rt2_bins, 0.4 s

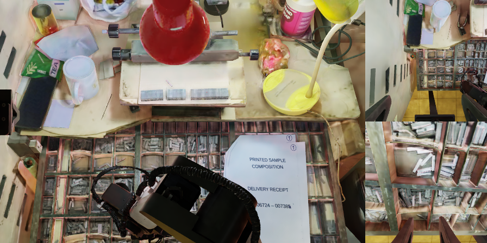R 189 12 -98, 17 -6 -98, 8 -99 8, 33. L 273 271 310, 45 0 -89, 0 -100 0, 94. Camera -36 -48 824, 49 -1 -87, -1 -100 0

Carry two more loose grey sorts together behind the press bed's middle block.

0 128 128 120 129 128 129 166 128 128 128 128 128 128 0
